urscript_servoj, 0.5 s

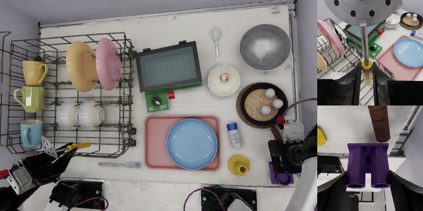R joints -41 94 65 -69 7 -45, 139 -483 98, -19 1 -98, 8 -100 -2, 67. L joints -18 34 47 -21 27 4, 215 157 331, 70 -70 -13, -71 -71 -1, 16. Camera 288 -206 876, 8 19 -98, 0 -98 -19
servoj([-0.7094, 1.6371, 1.1281, -1.2044, 0.1166, -0.7845]) # right
rq_move(64) # right
servoj([-0.3108, 0.6003, 0.8237, -0.3632, 0.4712, 0.0734]) # left
rq_move(210) # left

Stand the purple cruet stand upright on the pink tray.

servoj([-0.7089, 1.6042, 1.1681, -1.2589, 0.1256, -0.7843]) # right
rq_move(181) # right
rq_move(255) # left
